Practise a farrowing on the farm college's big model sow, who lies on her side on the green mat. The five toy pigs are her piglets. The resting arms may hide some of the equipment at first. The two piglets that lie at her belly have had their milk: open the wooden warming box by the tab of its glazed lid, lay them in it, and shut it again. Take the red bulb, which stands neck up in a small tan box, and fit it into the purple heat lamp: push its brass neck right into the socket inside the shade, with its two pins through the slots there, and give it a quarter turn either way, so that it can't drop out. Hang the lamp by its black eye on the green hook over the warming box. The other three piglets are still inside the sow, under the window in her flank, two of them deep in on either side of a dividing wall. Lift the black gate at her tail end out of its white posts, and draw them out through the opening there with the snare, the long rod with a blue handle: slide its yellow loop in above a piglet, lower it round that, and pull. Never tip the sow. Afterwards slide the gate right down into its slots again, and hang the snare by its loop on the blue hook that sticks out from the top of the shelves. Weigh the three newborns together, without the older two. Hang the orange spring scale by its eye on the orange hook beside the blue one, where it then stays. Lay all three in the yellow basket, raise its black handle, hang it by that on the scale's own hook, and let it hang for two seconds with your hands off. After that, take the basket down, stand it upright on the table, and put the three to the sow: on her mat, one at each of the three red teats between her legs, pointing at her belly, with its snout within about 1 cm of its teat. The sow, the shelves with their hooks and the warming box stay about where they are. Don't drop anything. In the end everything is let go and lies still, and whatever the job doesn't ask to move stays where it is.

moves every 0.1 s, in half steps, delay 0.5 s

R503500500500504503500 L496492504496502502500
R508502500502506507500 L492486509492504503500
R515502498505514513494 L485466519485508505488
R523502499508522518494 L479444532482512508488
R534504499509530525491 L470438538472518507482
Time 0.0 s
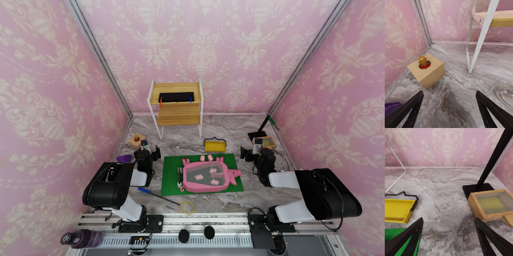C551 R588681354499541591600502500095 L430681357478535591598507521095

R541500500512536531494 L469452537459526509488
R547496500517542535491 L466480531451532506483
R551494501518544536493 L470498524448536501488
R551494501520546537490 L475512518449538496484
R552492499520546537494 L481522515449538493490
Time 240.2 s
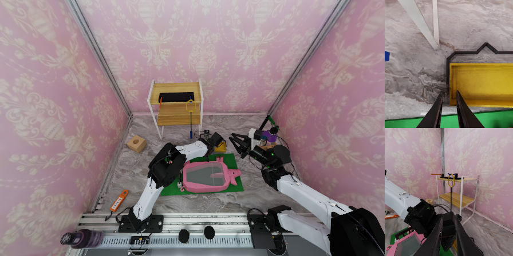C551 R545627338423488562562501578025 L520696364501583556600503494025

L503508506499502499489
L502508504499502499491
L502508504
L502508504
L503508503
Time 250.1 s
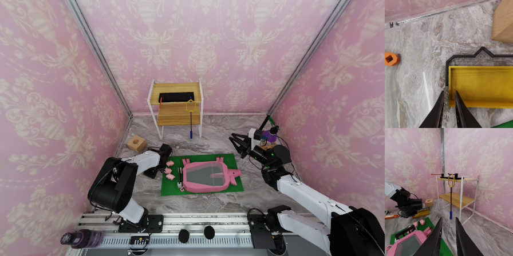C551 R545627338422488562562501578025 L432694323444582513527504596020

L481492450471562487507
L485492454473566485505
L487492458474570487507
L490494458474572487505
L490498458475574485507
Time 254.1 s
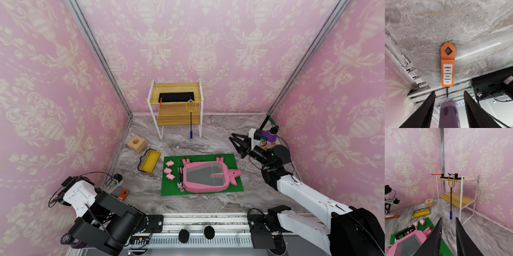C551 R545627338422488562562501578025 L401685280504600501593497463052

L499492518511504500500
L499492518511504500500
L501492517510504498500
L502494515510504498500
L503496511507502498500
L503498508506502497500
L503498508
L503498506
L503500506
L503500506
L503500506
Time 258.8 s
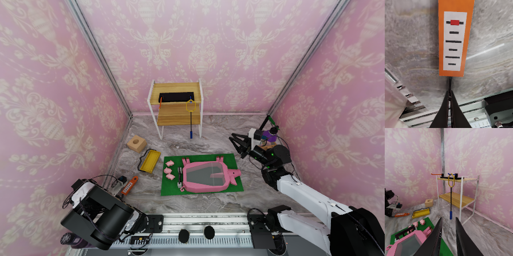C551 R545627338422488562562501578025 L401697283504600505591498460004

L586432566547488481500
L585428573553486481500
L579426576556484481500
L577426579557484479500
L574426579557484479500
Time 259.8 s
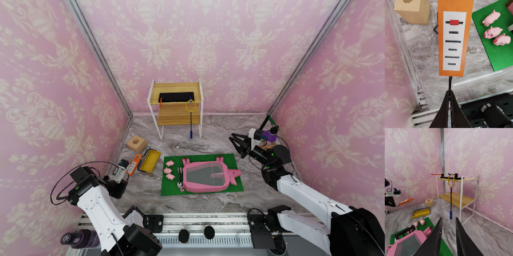C551 R545627338422488562562501578025 L418668300507589545594509467004

L542414590560472482500
L533406594564466483500
L525398597567462483500
L525390597573460483500
L521382595574460482500
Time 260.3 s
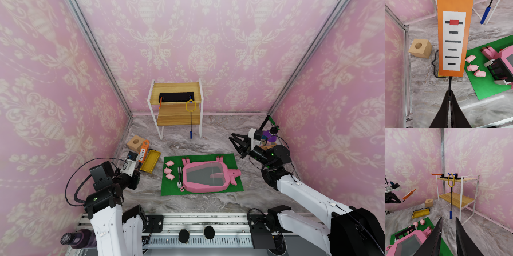C551 R545627338422488562562501578025 L435657312514569571595510472004

L519382591574460482500
L516382586571462479500
L514380576571464479500
L512380566570468478500
L513382556567472478500
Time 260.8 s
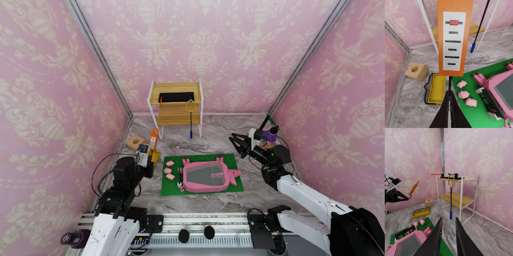C551 R545627338422488562562501578025 L450648325516546587597509477004

L510388545561476478500
L509396538557478479500
L498408534550482481500
L491424530542484484500
L487434520533488487500
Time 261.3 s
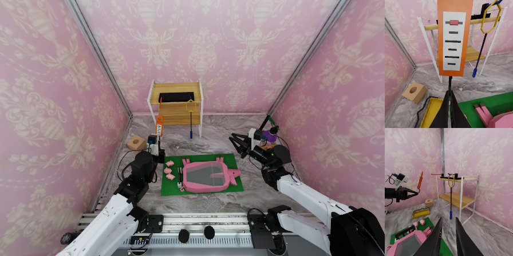C551 R545627338422488562562501578025 L459639340507521598599510490004

L485440516528490488500
L482444513525490488500
L485452516521492489500
L488454516519494491500
L488452516519494491500
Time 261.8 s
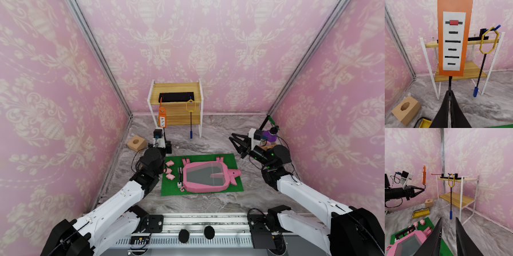C551 R545627338422488562562501578025 L464633349502503600600506497004

L491448516521496489500
L493448513521496489500
L493446507521498489500
L494446503519498491500
L494446500519498491500
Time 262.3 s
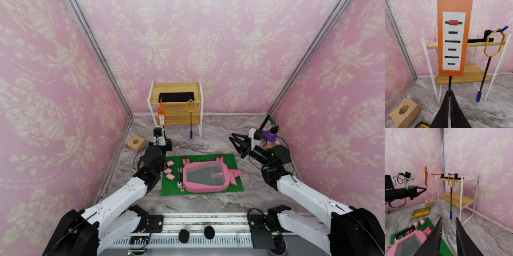C551 R545627338422488562562501578025 L462633352500501600600506500004

L494446500519496491500
L494448500519496491500
L494448500519496491500
L494448500519496491500
L494450500518496492500
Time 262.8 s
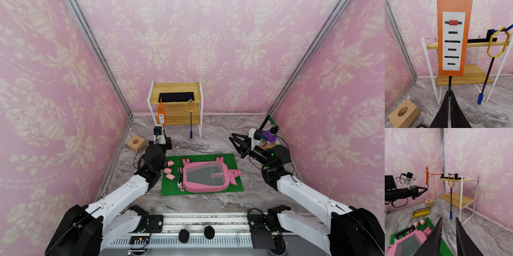C551 R545627338422488562562501578025 L462633354499500600600505501004

L494450500518496492500
L494450500518496492500
L494452500518496492500
L494452500518496492500
L494452500518496492500
L494452500518496492500
L494452500518496492500
L494456500515498492500
L496462499514498494500
L496464499514498494500
L493466499513496495500
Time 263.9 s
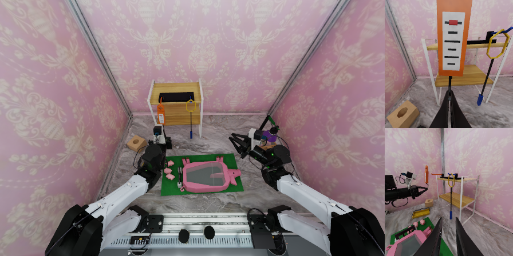C551 R545627338422488562562501578025 L462632354499499600600505501004

L493466499513496495500
L493466499513496495500
L493466499513496495500
L494466500513496495500
L496466499513498495500
L496466499513498495500
L496466499513498495500
L493466499513496495500
L493466499513496495500
L493470499511496494500
L496474499510498495500
L496476499510498495500
L496476499508498497500
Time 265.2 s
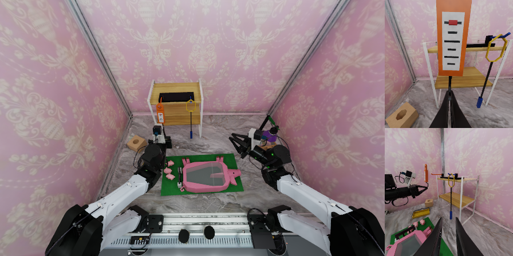C551 R545627338422488562562501578025 L462631354499497600600504501004

L496478499508498497500
L494478500507498495500
L494478500507496495500
L493478499507496495500
L493480499507496495500
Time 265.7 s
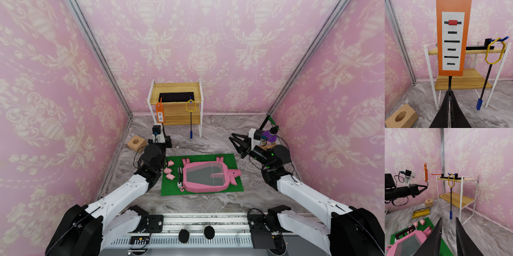C551 R545627338422488562562501578025 L462629354499495600600503501004

L496482499506498497500
L496482499506498497500
L496482499507498495500
L496482499506498497500
L490490493501496496500
L484496488497494494500
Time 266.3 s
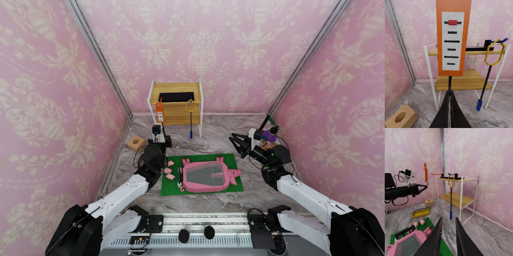C551 R545627338422488562562501578025 L462629354499495600600503501004

L472510474487492491500
L462522462478490488500
L451540449468486487500
L445562444458484486500
L456564459463486490500
L455574458457486490500
L450576454454484490500
L456556459463486490500
L457550452463488487500
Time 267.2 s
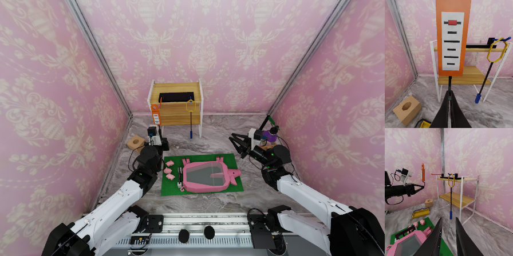C551 R545627338422488562562501578025 L458630348497504600600499503004

L458556448461488486500
L464550456467490489500
L464554450463490487500
L463558446460490487500
L469544455467490489500
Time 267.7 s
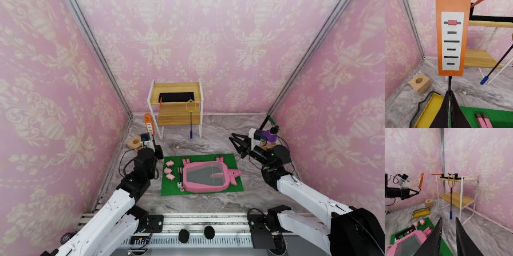C551 R545627338422488562562501578025 L450641340490528596599496511004

L468548449466490487500
L467554445461490486500
L470542453468492487500
L468546449466492487500
L470548445464494486500
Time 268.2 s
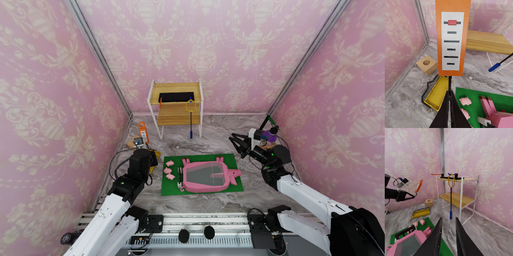C551 R545627338422488562562501578025 L442651332486550586598494519004

L476538453471494490500
L475544450467496489500
L475548447463498490500
L476538456470498491500
L477542451467498491500
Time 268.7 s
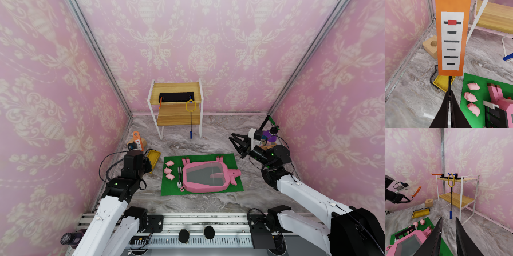C551 R545627338422488562562501578025 L435660324484568571596492528004

L475548447461500489500
L477540454467498491500
L477544451464500491500
L477544449464500491500
L470548445461498489500
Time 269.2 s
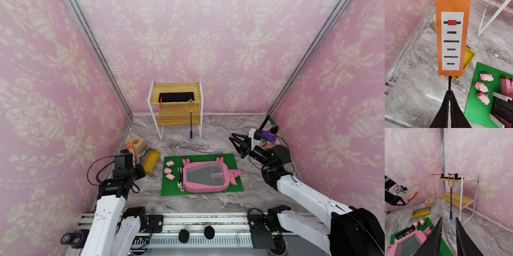C551 R545627338422488562562501578025 L428668315485582556593492537004

L467550442460498490500
L474546446463500490500
L477542449466502490500
L481538453470502491500
L483538457473502491500
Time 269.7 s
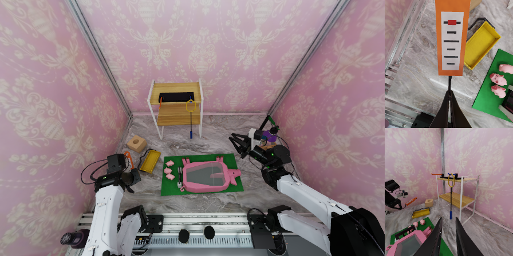C551 R545627338422488562562501578025 L421677306489594534590495544004

L492542465479502494500
L498544473484502496500
L502536480490502499500
L502536480492502500500
L499532483493502502500
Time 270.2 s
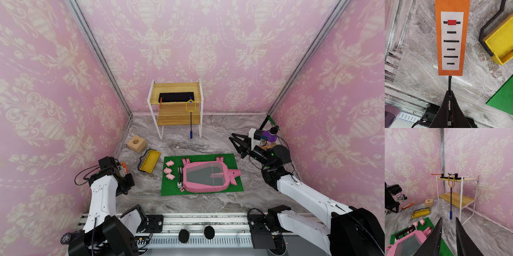C551 R545627338422488562562501578025 L415686298495599512587499549004

L501532482493500502500
L502530483492500500500
L502530483493500502500
L502526483492500500500
L504526481492500500500
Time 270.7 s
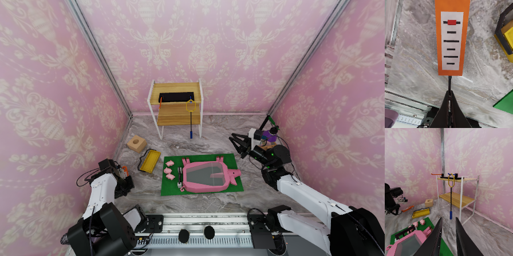C551 R545627338422488562562501578025 L414692296497600508588499548004

L504526481492500500500
L505524480492500500500
L506518479492500500500
L505512480493500499500
L505512480493500499500
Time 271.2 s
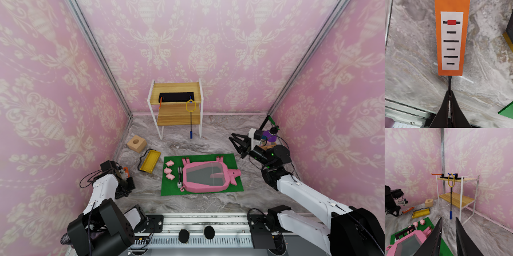C551 R545627338422488562562501578025 L414695296497600508588499547004

L506512479492500500500
L506512479492498500500
L508512477490498499500
L508512477491498497500
L508512477491500497500
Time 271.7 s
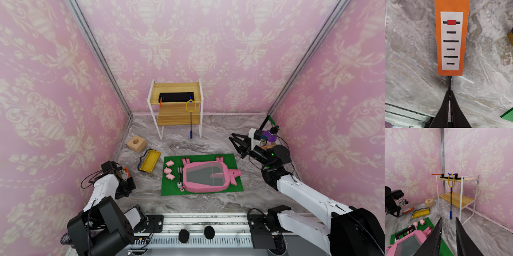C551 R545627338422488562562501578025 L413697296497600508588499547004

L508512477491500497500
L509512478491500497500
L509512478491500497500
L509512478491500497500
L509512478491498497500
L509512478491498497500
L509512478491500497525
L509512478491500497525
L509512478491498497516
L510512477491498497500
L510512477491500497500
L510512477491500497500
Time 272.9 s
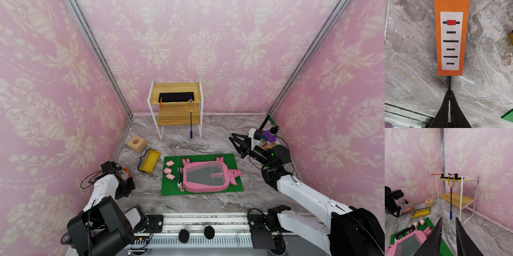C551 R545627338422488562562501578025 L413697297496600508588499547008

L510500477491498497506
L510488477491498497506
L509468481491500497513
L504448490491500497510
L493450510491500497509
L488466522490502496505
L487486526487502493506
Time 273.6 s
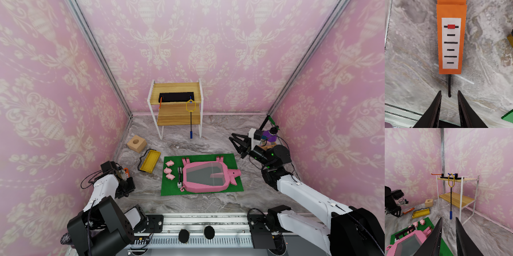C551 R545627338422488562562501578025 L413697297496600509588499547032

L488496525487502493500
L495498514490500496500
L496498510491500497500
L497498509491500497500
L496500510491500497500
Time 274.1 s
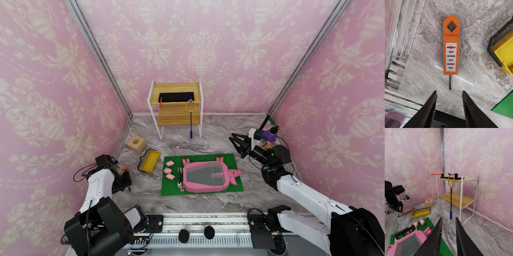C551 R545627338422488562562501578025 L409688302495599510588500547047

L499502501491498497500
L503502497493498496505
L501502496493498496505
L500500500493498496500
L501502499491498497500
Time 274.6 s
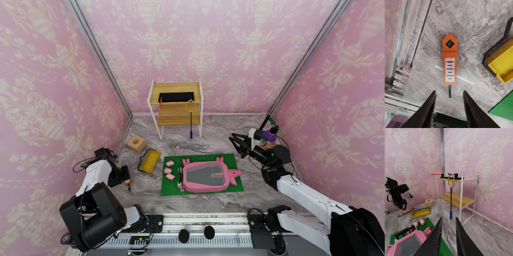C551 R545627338422488562562501578025 L406687309496600509589499545049

L501502499491500497500
L501502499491498497500
L504504496491498497500
L507504490491498497500
L508506486491498497500
